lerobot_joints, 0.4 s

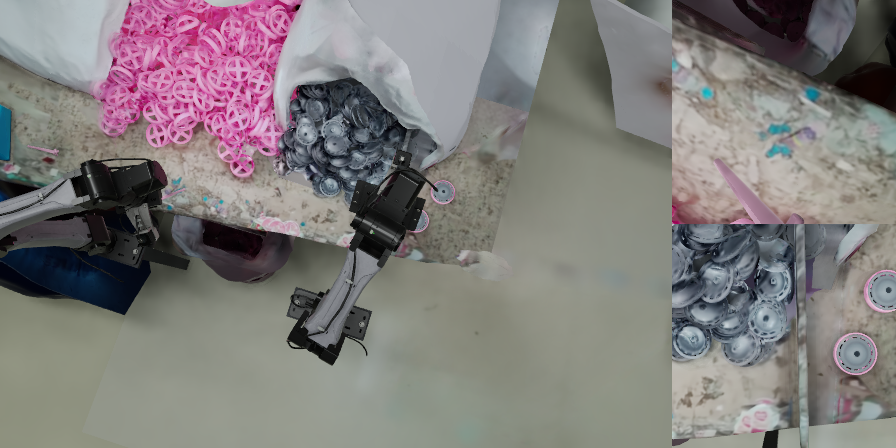R joints -13 76 99 -85 -5 -12, 269 -353 306, 46 -1 -89, 0 -100 1, 92. L joints -51 65 61 -78 -4 100, 132 175 155, 14 -5 -99, -49 86 -11, 15. Camera 17 -303 1351, 16 3 -99, 30 -95 1
{"right_j1.pos": -12.6, "right_j2.pos": 75.6, "right_j3.pos": 98.7, "right_j4.pos": -85.3, "right_j5.pos": -4.7, "right_j6.pos": -11.8, "right_grip.pos": 100, "left_j1.pos": -50.6, "left_j2.pos": 64.9, "left_j3.pos": 60.5, "left_j4.pos": -77.8, "left_j5.pos": -3.7, "left_j6.pos": 99.7, "left_grip.pos": 16}

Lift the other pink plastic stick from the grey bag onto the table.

{"right_j1.pos": -12.6, "right_j2.pos": 75.6, "right_j3.pos": 98.7, "right_j4.pos": -85.3, "right_j5.pos": -4.7, "right_j6.pos": -11.8, "right_grip.pos": 100, "left_j1.pos": -18.6, "left_j2.pos": 59.5, "left_j3.pos": 53.9, "left_j4.pos": -64.2, "left_j5.pos": -3.0, "left_j6.pos": 98.4, "left_grip.pos": 0}
